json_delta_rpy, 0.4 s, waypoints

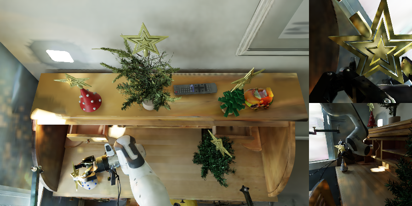R 371 509 280, -50 86 5, -70 -44 57, 70. Camera 295 53 1413, 40 12 -91, 20 -98 -4

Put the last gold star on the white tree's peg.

{"arm": {"position": {"x": 3.8, "y": 3.1, "z": -7.9}, "rotation": {"roll": -0.5, "pitch": 0.5, "yaw": 0.2}, "grip": 0.36}}
